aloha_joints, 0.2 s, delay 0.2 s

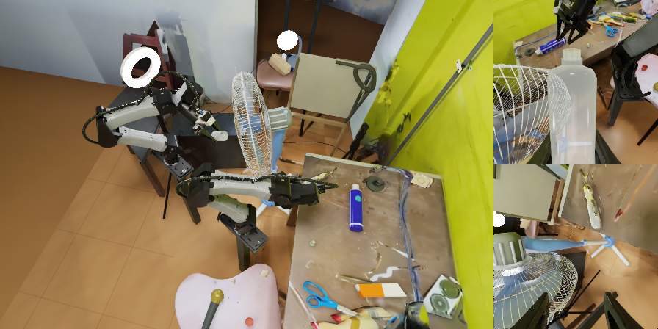R joints -46 55 44 -58 -43 7, 215 -290 169, 68 27 -68, -43 -60 -67, 54. L joints -26 40 44 -44 46 44, 132 34 249, 18 -88 -44, -97 -9 -20, 37. Camera -278 -524 1127, 38 37 -85, 70 -71 0
[-0.450, 0.697, 0.776, -0.773, 0.795, 0.763, 0.40, -0.809, 0.953, 0.776, -1.016, -0.745, 0.121, 0.58]

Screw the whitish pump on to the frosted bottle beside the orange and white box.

[-0.450, 0.698, 0.776, -0.780, 0.795, 0.766, 0.00, -0.911, 1.186, 0.888, -1.096, -0.510, 0.169, 0.52]
